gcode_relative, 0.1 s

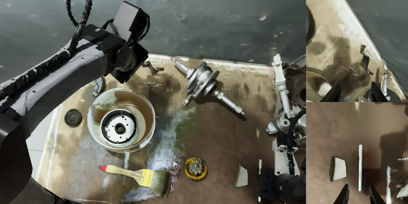R 192 -277 62, 20 1 -98, 5 -100 0, 34. L 412 126 112, 41 -2 -91, 79 -49 37, 47. Camera 93 -5 700, 35 8 -93, 22 -97 0

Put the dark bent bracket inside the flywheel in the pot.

T1 G91 G1 X0.0 Y0.0 Z0.0 A0.0 B0.0 C0.0 S32.5
T2 G91 G1 X5.9 Y-5.1 Z-2.7 A-0.9 B0.2 C1.6 S45.8
